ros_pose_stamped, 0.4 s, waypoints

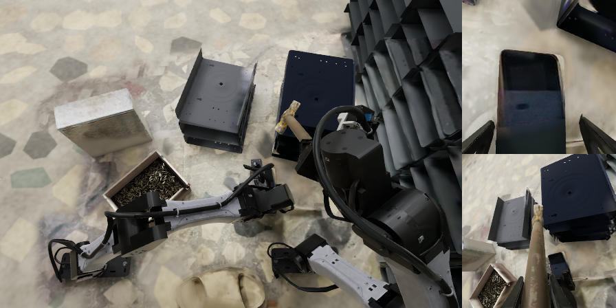R 201 -250 390, 78 8 -62, -22 -90 -39, 24. L 212 -197 36, 50 -25 -83, -4 -96 27, 91. Camera -27 -81 875, 40 -2 -91, -2 -100 1
right_pose: {position: {x: 0.2007, y: -0.2500, z: 0.3904}, orientation: {x: -0.882, y: 0.185, z: -0.413, w: 0.133}}
right_gripper: {position: 0.0245}
left_pose: {position: {x: 0.2116, y: -0.1970, z: 0.0357}, orientation: {x: 0.955, y: 0.019, z: 0.261, w: 0.139}}
left_gripper: {position: 0.0906}

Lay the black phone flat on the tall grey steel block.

right_pose: {position: {x: 0.2007, y: -0.2501, z: 0.3905}, orientation: {x: -0.882, y: 0.184, z: -0.413, w: 0.133}}
right_gripper: {position: 0.0000}
left_pose: {position: {x: 0.2200, y: -0.1932, z: 0.0299}, orientation: {x: 0.963, y: 0.007, z: 0.250, w: 0.101}}
left_gripper: {position: 0.0913}
